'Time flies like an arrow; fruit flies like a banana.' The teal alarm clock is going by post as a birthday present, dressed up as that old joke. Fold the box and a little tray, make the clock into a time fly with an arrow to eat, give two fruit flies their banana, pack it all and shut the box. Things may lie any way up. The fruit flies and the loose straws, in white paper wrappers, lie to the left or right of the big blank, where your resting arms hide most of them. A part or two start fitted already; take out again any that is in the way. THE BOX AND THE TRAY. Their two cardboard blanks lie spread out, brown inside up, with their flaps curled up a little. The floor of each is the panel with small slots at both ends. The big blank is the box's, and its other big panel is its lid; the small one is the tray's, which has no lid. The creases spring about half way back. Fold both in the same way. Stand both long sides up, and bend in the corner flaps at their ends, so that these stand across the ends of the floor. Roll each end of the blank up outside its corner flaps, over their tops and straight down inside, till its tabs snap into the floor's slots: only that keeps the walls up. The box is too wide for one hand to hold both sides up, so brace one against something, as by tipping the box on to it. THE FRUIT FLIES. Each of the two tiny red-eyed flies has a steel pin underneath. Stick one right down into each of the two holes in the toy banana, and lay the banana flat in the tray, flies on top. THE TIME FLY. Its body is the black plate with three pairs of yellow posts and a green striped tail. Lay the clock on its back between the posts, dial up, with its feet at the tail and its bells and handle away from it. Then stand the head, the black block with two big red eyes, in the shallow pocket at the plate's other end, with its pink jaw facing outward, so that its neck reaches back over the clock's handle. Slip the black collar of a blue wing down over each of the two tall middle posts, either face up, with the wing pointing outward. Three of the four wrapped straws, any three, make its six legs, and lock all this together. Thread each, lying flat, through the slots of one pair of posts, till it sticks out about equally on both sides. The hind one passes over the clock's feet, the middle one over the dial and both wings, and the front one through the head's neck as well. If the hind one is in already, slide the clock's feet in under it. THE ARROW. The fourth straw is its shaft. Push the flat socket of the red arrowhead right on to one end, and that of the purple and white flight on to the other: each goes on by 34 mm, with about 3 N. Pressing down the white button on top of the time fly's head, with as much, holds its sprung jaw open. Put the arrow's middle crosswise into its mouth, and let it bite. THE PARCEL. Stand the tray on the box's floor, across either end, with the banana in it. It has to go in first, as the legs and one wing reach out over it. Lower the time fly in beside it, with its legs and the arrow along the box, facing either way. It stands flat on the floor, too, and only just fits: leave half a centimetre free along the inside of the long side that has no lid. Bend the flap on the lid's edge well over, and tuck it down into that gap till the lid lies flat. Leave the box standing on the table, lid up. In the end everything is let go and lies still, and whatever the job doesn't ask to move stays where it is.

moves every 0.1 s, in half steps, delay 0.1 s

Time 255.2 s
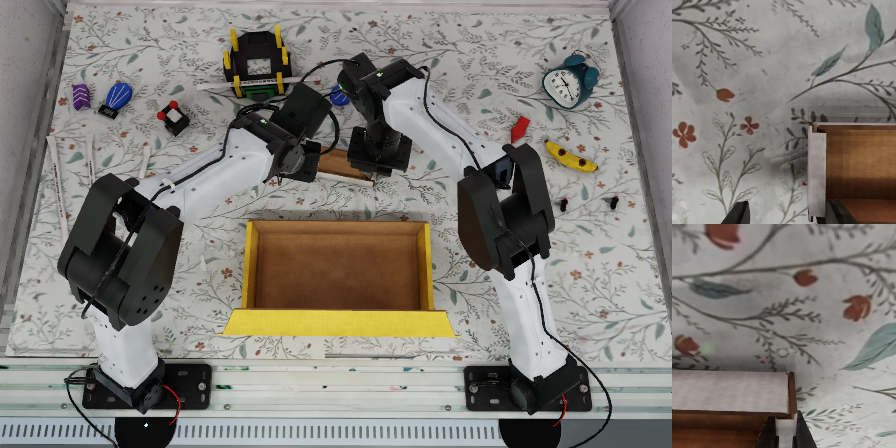C572 R519717345498599490598500480008 L482711350503593537598505479040

R506494517509500499500 L523412547529500485500
R499494513508498501500 L533410553532502482500
R496494511506498500500 L536408557535502481500
R496494509506498500500 L537408559535502481500
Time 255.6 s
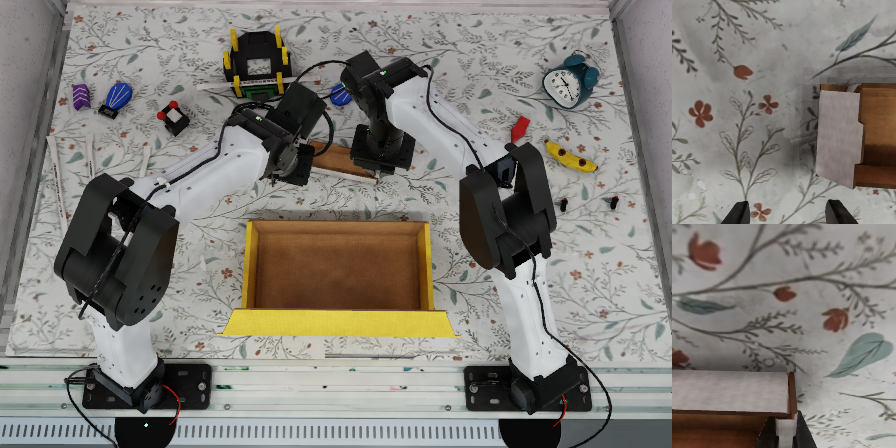C572 R520717346500600491598498478008 L478712348500595532598507479040

R496494509506498502500 L537406559535502481500
R495496509506498502500 L537406559536502479500
R495496509506498502500 L539406560536502479500
R495496509506498502500 L539406562536502479500
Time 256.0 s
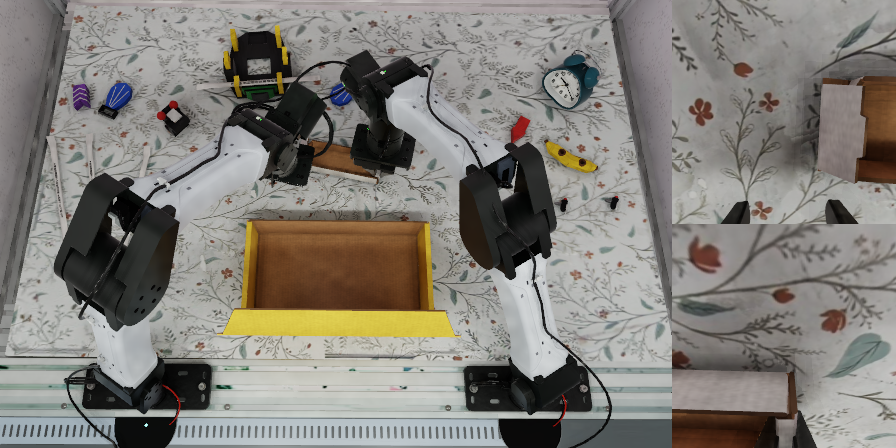C572 R520717347500600491597498478008 L478712348499595531597508479040

R495496509506498502500 L539406562536500479500
R495496509506496502500 L539406562536500479500
R495496509506496502500 L539406562536500479500
R495496507506496502500 L541406562536500479500
R495496507506498502500 L541406562536500479500
R495496507 L537412559535500481500
R496496505 L533424553532500482500
R496496505 L532430551530500483500
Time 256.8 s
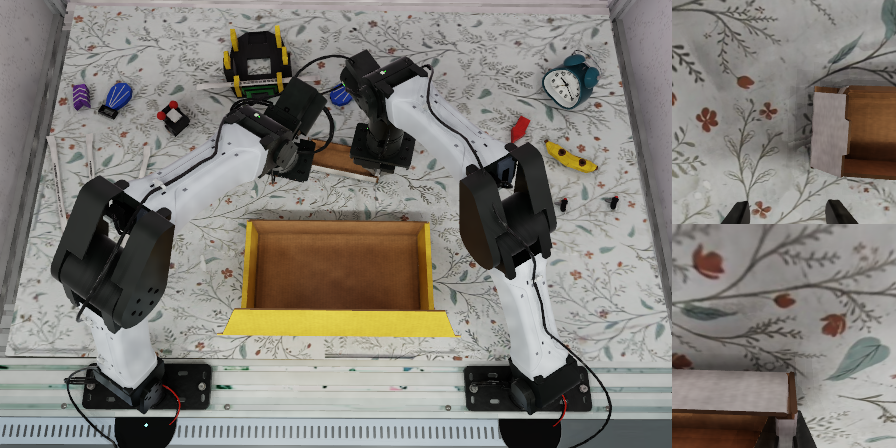C572 R520717347500600492597498477008 L479709349501594534598507479040

R494496504 L533430549530500482500
R495496502 L533430549530500483500
R497496503 L533430549530500483500
R495496502 L533432549528500483500
R495496502 L533432549528502483500
R495496502 L533432549528502483500
R495496502 L533432549528502483500
R495496502 L533432549528500483500
R497496501 L533432549528500483500
R497496501 L532436546528500483500
R498494499 L527444540525500486500
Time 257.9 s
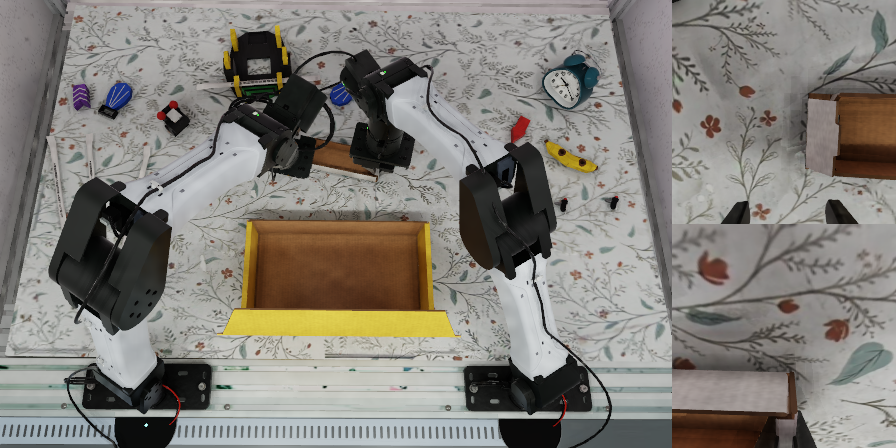C572 R520717348500600493597499477008 L479707350502593537598506479040

R498492499 L526450538522500487500
R498492499 L525452535522500487500
R498492499 L525452535522500487500
R498492499 L525454535522500487500
R498492499 L525454535520500486500
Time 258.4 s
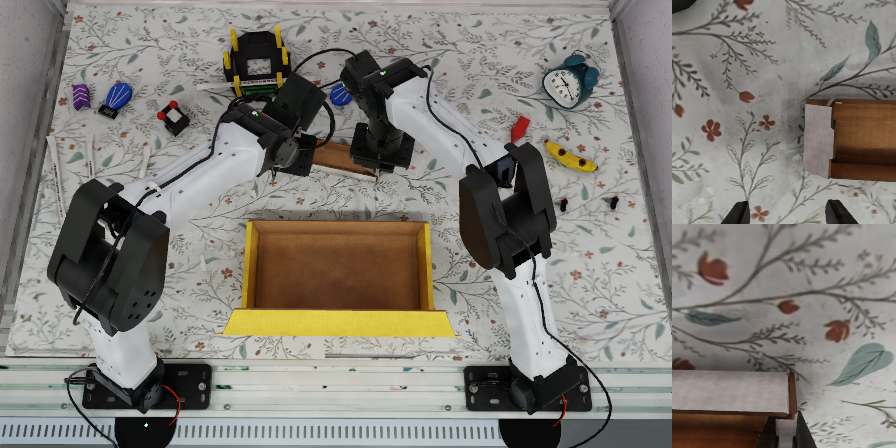C572 R520717348500600493597499477008 L480706351503593538598506479040

R498492499 L523454534519500488500
R498492499 L523454534519500488500
R498492499 L523454534519500488500
R498492499 L524454533519500488500
R498492499 L523454534519500488500
R498492499 L500500500500500500500
R498494499 L500500500500500500500
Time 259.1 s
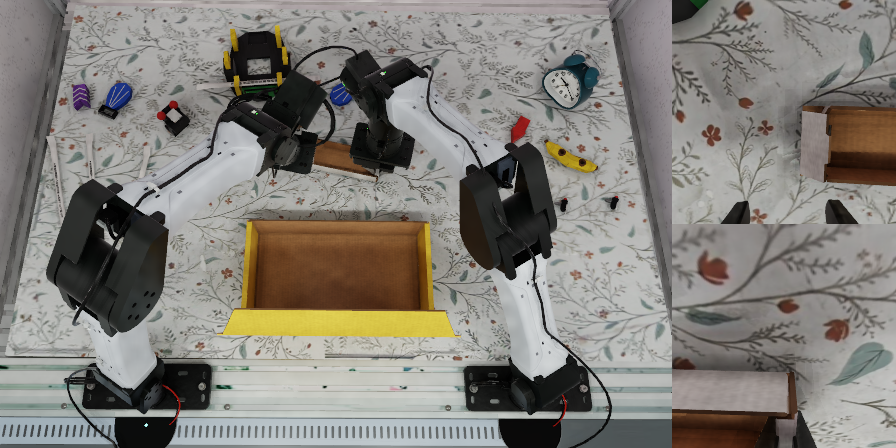C572 R520717348500600493597499478008 L480705352504592539598505479040

R498496499
L502498505
L504496506
L505496508
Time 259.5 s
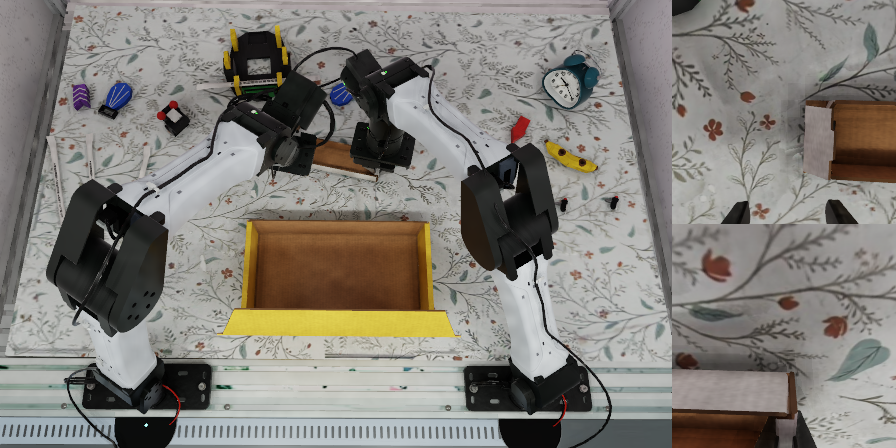C572 R520716348499600494598499478008 L480705351503593538598506479040

L505496508
L505496508
L505496508
L505496508
L505496508
L505496508
L504496506
L504498506
L503498503
hold
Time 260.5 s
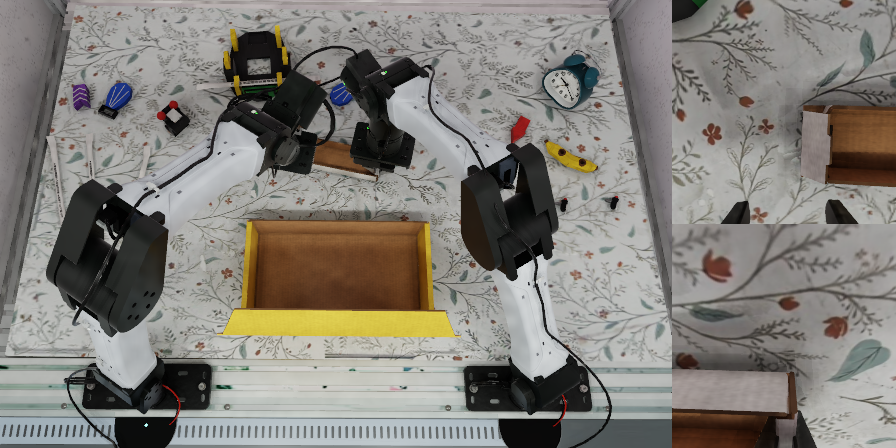C572 R520716348499600494598499478008 L480705352503592539598505479040

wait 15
L510482514508500495500
L519462529517500489500
L518464526516500491500
L514468520514500492500
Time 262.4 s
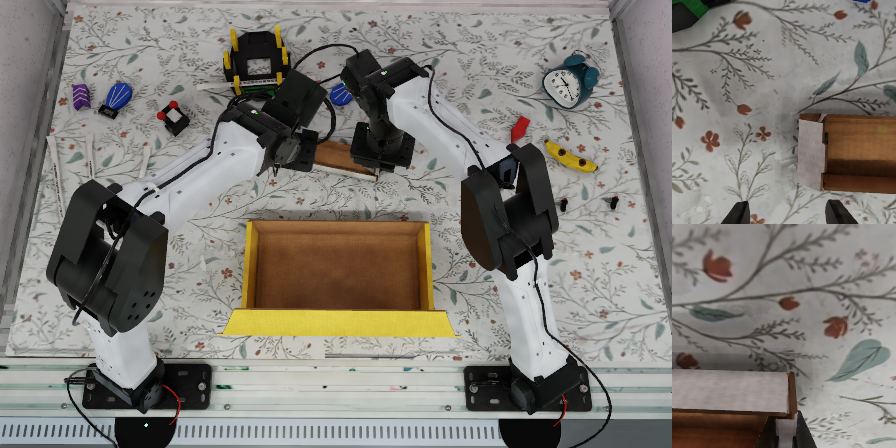C572 R520716348499600494598499478008 L481704353505591541598504479040

L510472514510500495500
L507474509508500497500
L506476507506500496500
L506476507506500496500
